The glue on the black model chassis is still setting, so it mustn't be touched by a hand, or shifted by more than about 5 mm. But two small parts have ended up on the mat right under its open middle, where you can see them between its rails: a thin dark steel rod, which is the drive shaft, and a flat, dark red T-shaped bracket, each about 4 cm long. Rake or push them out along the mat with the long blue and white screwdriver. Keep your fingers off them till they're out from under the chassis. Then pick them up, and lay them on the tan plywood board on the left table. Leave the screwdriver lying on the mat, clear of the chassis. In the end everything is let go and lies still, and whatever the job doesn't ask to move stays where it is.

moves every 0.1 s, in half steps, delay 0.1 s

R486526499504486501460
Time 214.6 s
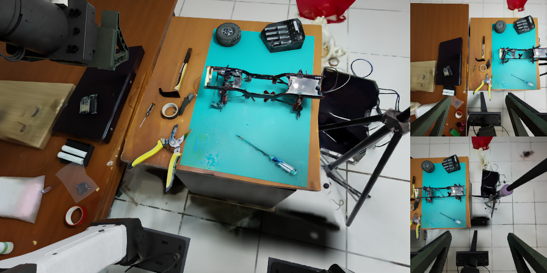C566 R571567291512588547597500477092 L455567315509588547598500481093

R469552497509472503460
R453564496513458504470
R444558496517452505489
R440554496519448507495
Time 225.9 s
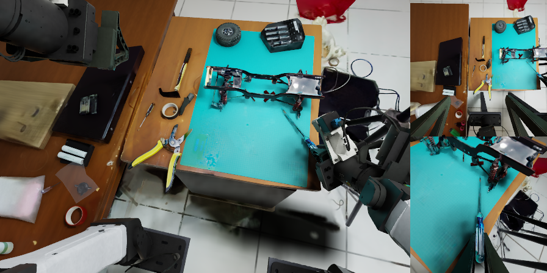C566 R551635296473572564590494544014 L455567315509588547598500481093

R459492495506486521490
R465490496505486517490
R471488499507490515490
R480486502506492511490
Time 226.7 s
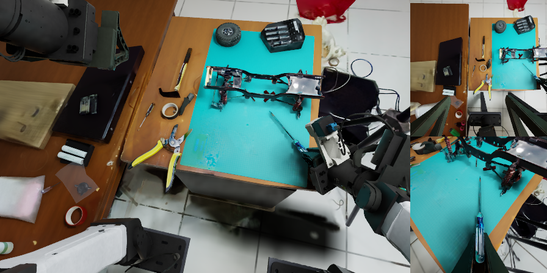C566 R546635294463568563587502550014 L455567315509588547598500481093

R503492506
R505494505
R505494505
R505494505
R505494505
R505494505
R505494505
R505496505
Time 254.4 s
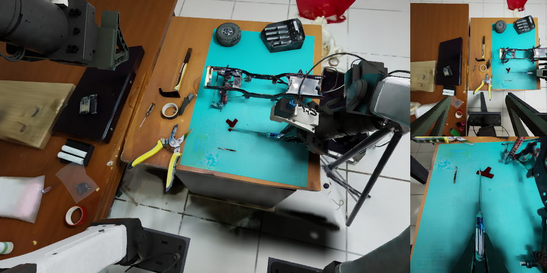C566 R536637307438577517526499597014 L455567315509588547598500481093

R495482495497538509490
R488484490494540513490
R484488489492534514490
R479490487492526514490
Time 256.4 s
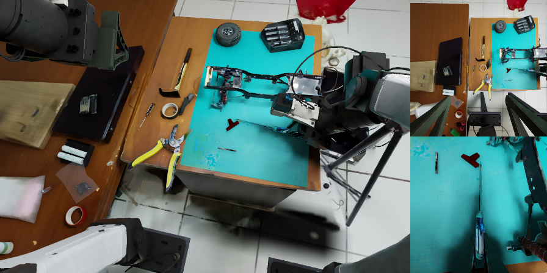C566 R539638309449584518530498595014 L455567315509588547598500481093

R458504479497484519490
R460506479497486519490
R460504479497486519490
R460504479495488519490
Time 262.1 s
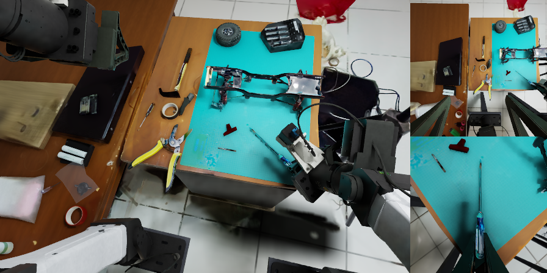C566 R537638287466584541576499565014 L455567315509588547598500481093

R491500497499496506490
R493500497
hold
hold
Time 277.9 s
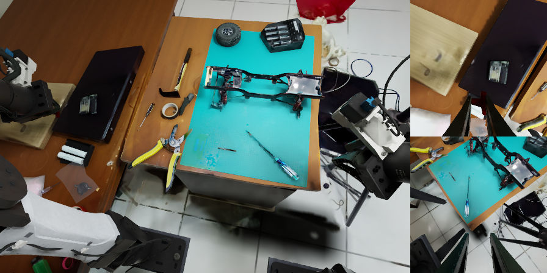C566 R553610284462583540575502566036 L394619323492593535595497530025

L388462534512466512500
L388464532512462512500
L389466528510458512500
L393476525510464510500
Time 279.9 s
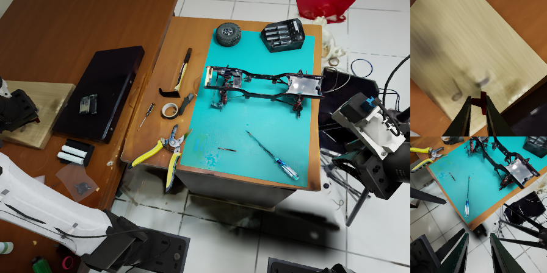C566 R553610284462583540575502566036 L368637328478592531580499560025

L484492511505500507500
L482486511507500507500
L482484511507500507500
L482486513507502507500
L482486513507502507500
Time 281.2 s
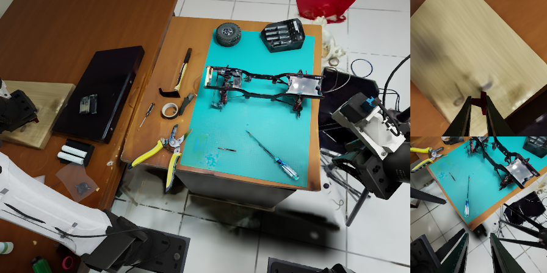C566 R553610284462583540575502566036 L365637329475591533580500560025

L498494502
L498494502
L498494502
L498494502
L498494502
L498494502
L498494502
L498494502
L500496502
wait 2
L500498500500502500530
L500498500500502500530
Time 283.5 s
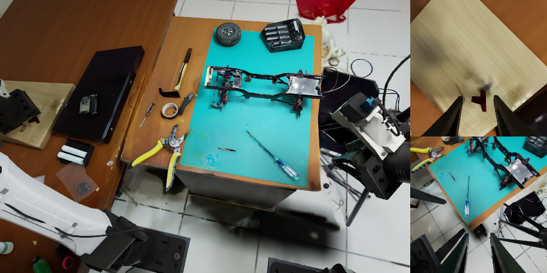C566 R553610284462583540575502566036 L366637329475591533580500560054

L502452502502502502500
L502436502
L509418503505508503500
L513408504505510505500
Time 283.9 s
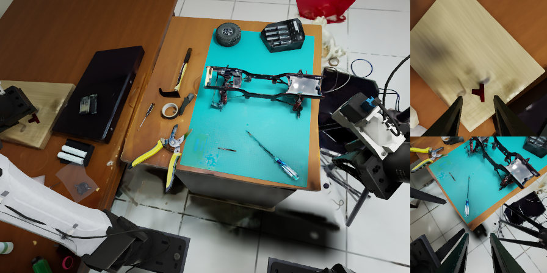C566 R553610284462583540575502566036 L367630328477592532580499560054

L531416503505516505500
L545426500505520505500
L560450497504532501475
L573470497502542502475
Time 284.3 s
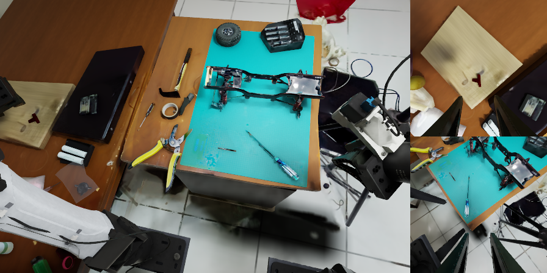C566 R553610284462583540575502566036 L371616327477591535584501554041

L590496492500550498488
L601512486497554496500
L605514485497556496500
L607512485497556496500
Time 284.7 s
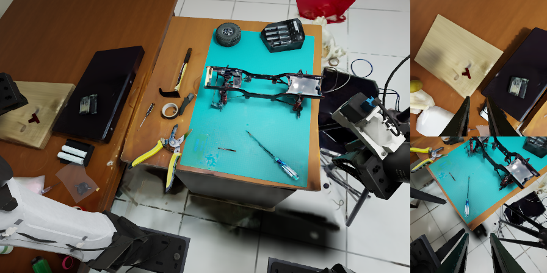C566 R553610284462583540575502566036 L383614324485590540594501534029

L607512485499556496500
L605514485499556496500
L605514483499556496500
L605514483500556498500
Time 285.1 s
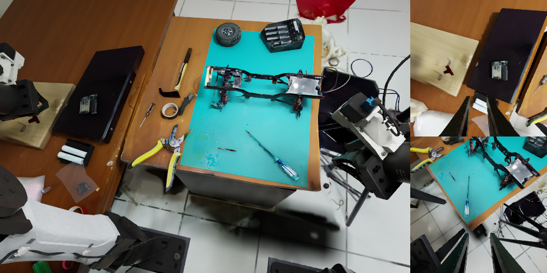C566 R553610284462583540575502566036 L396613322495591542599500511029

L606514481500556498500
L606514481499554496500
L604516480499554496500
L604516480499554496500
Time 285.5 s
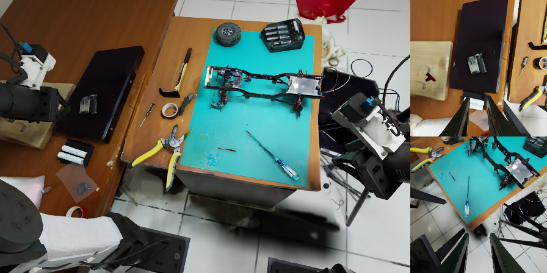C566 R553610284462583540575502566036 L411613319505591542599501485029

L604516478499554496500
L604516478499552496500
L601516476499552496500
L603516476499552494500
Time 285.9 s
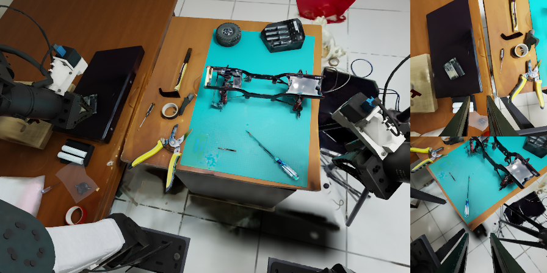C566 R553610284462583540575502566036 L427613316517591538591501458029

L601516474499552494500
L601516474497552494500
L601516472497550494500
L601518472497550494500
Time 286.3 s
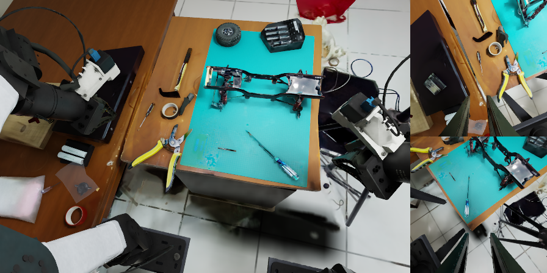C566 R553610284462583540575502566036 L442612313526591533576501435029

L598518470497550494500
L598518468495548495500
L598518466495548495500
L597516464495548495500
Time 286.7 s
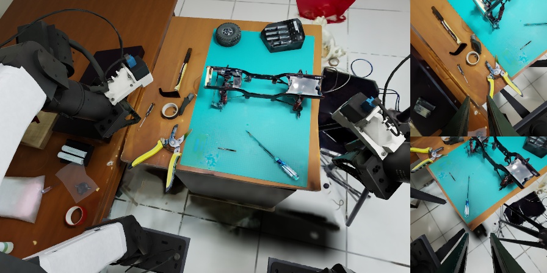C566 R553610284462583540575502566036 L454613311533591526560502420029

L593516465495548495500
L593518465493548495500
L593520465493548497500
L591520466493548497500
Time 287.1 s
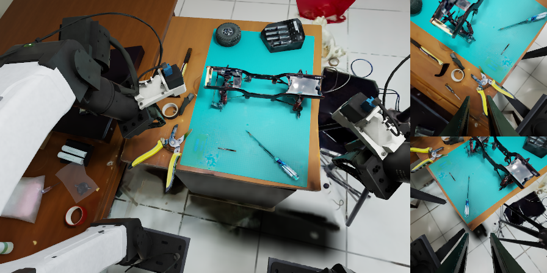C566 R553610284462583540575502566036 L471612307539591517534503406029

L585526467491548497500
L582530469491548497500
L583536473491544497500
L584538479495540497500
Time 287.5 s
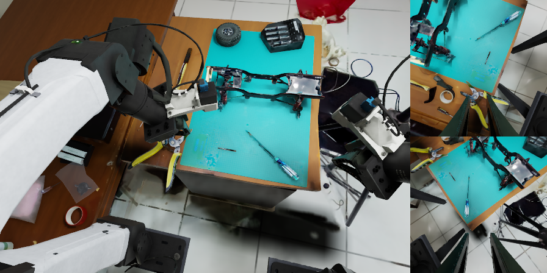C566 R553610284462583540575502566036 L484615302541591504509500400029

L576542482495534497500
L564546481493530497500
L551546479491526497500
L533538480492518499500
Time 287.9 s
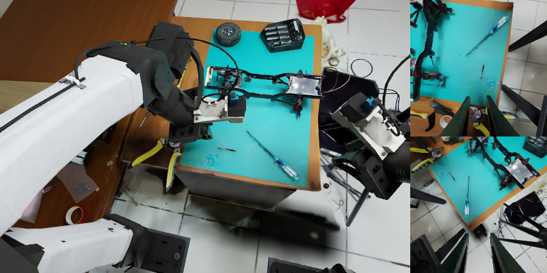C566 R553610284462583540575502566036 L494620301542591499493502400029

L527536479492516499500
L525536481492514499500
L525540479490514500500
L522538478490514500500
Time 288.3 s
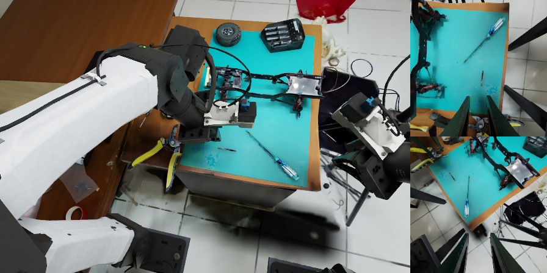C566 R553610284462583540575502566036 L498622301542591497487502401029

L519536478490512500500
L519534478490512500500
L518534476490512500500
L518534476492512499500
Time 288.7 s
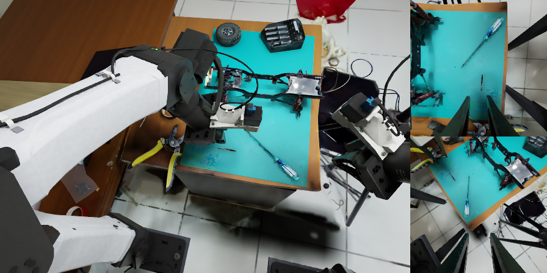C566 R553609284462583540575502566036 L500624300541591495483502402029

L515530479492510499500
L508528478490508502500
L504528479490506502500
L502526479490506502500
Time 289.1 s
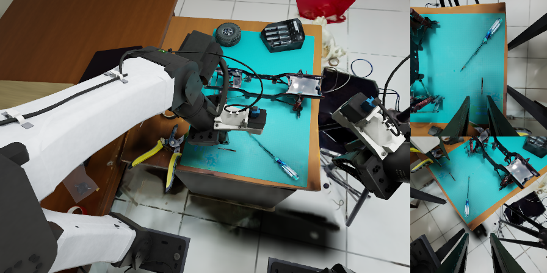C566 R553609284462583540575502566036 L502625300542591494480503402029

L503524481490504500500
L503524481490504500500
L501522482492504501500
L501514486494504501500
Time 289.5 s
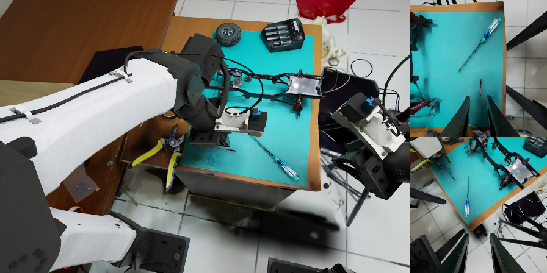C566 R553609284462583540575502566036 L502627299541591491479500402029

L501506494
hold
hold
hold
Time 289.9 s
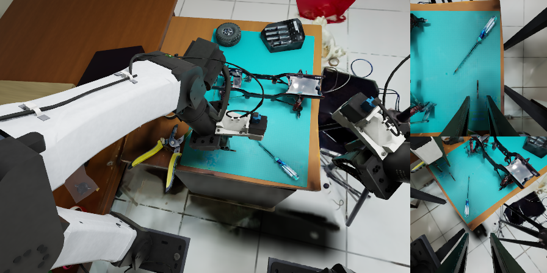C566 R553609284462583540575502566036 L502628298541591489478498402029

hold
L500518500
L500534500
L498532498
L497530496
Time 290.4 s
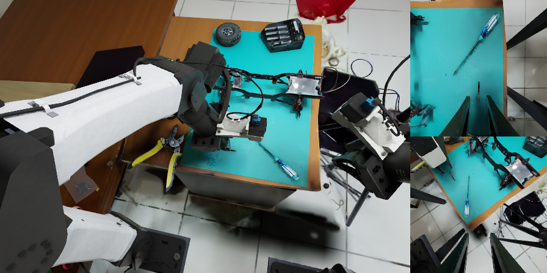C566 R553609284462583540575502566036 L502632298541591489478498403029

L500526500
L500528500
L498526498
L500520498
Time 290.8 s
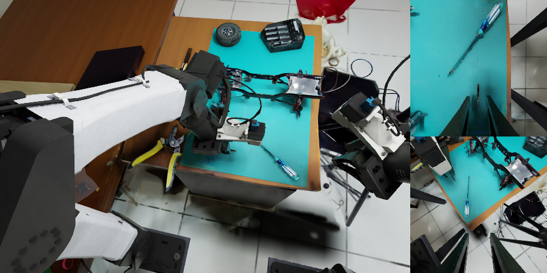C566 R553609284462583540575502566036 L502636298541591489478498402029

L500516498
L500516498
L500518500
L500518498
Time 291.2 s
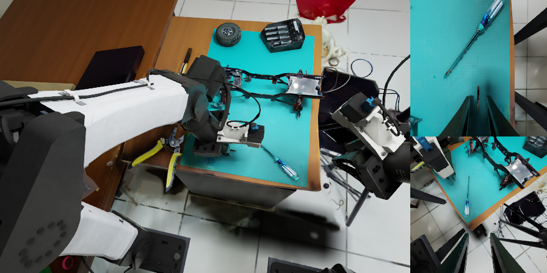C566 R553609284462583540575502566036 L502639298541590489478499402029

L500512498
L497508496
L495508497
L495508497
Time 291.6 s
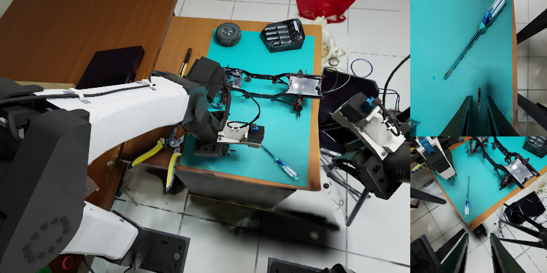C566 R553609284462583540575502566036 L503639298542590490478499403029

L495508497
L495508497
L495508497
L495508497
L495508497
L495508497
L495508497
L495508497
L495508497
L495506497498500502481
L495502497498500502481
L495502493496500503482
L493502493498500502490
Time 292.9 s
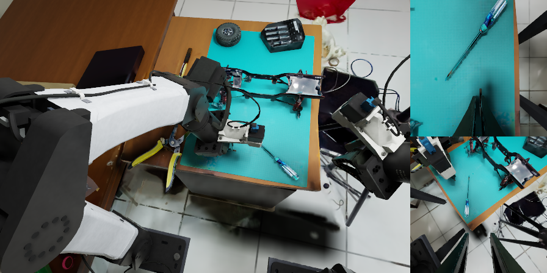C566 R553609284462583540575502566036 L503639299543590491478500403003

L493502495
L493502493
L493502493
L493502493
L493502495
L493502495
L495502495
L495502495
L495502495
L493502495
L493502495
L495502495
L495502495
L495502495
L495502495
L495502495
L495488495
L495474495
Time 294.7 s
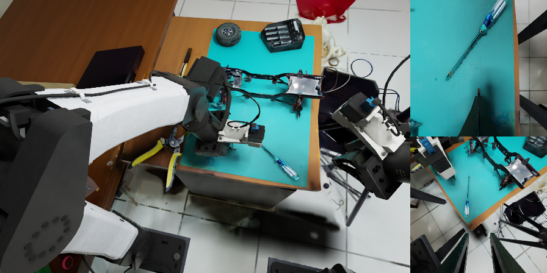C566 R553609284462583540575502566036 L503639298543590489477499403003

L492456503500498502499
L495438519508494499499
L497412539515490495499
L498388557523486490499
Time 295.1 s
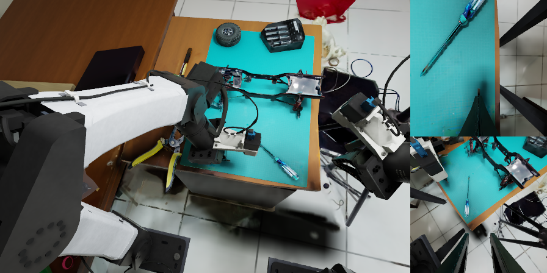C566 R553609284462583540575502566036 L498636292537591480478488403003

L487382565524482488499
L479388563523480490499
L468402561521474490499
L460414560523470492499
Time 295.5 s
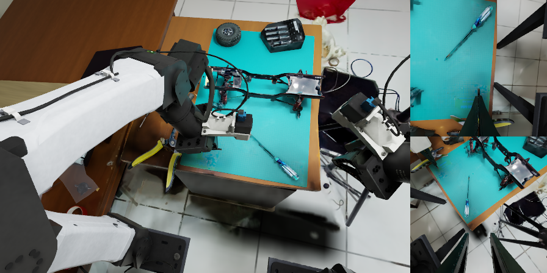C566 R553609284462583540575502566036 L493624296539591486489489401003

L448428562521462492499
L440438561521456494499
L434448563519454495499
L429454557518454497499
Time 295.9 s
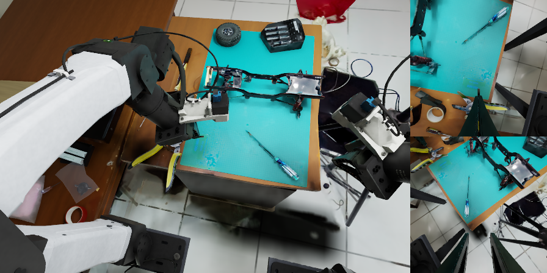C566 R553609284462583540575502566036 L482619302541591498509493401003

L424462552514454498499
L423466548514454500499
L421470547514454500499
L421470547514456500499
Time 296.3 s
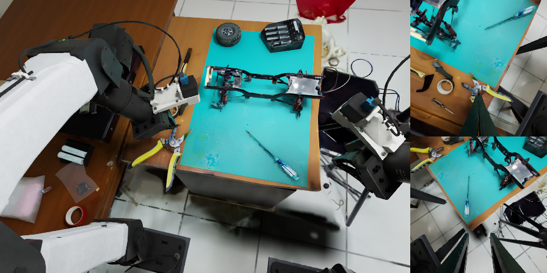C566 R553609284462583540575502566036 L471618306541591507530493405003

L419472545513456502499
L417472547513456502499
L416472552514454501499
L412472556515454503499
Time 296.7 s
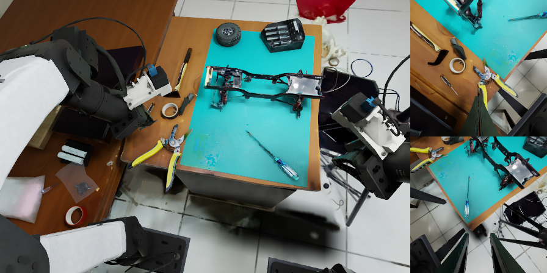C566 R553609284462583540575502566036 L457618310537591517554493416003

L411470558513454504499
L409468559513454504499
L406466563515452505499
L405466561513452506499
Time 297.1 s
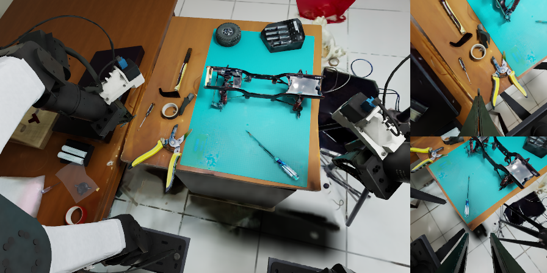C566 R553609284462583540575502566036 L444619314532591524572493431003

L403466560513452506499
L401464560513452506499
L399464559514450508498
L399464559514450508498
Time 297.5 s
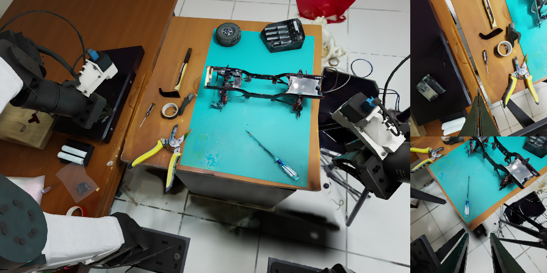C566 R553609284462583540575502566036 L431619319525592531586494449003

L398464555512450508498
L396462555511450506498
L394462555512450508498
L392462556512448508498
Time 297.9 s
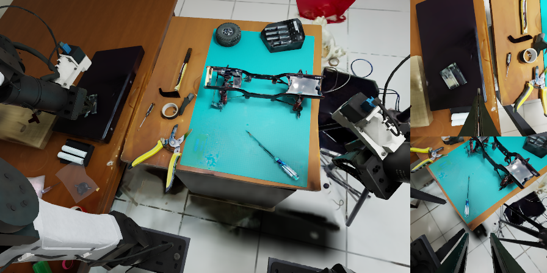C566 R553609284462583540575502566036 L418619324516592535595494471003

L392464554512448508498
L389462552512448508498
L389462550510448510498
L387460551510448510498
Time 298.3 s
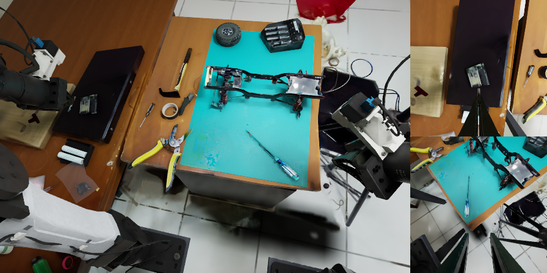C566 R553609284462583540575502566036 L405620329507593537600495494003

L387460551512448510498
L385462549512446510498
L386462547510444510498
L386462545510444510498
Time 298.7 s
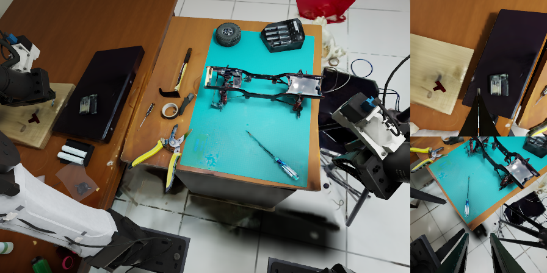C566 R553609284462583540575502566036 L391620335497593537598496517003

L392462542510442512498
L399462536510442510498
L403474536510450510498
L402484534510460510498
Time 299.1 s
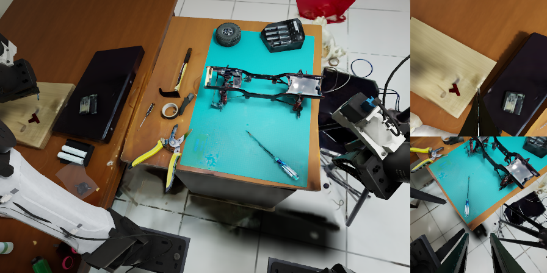C566 R553609284462583540575502566036 L380620339488593535593497538003

L423500524508472511498
L442508518510482510498
L460508517510488510498
L472516511508490509498
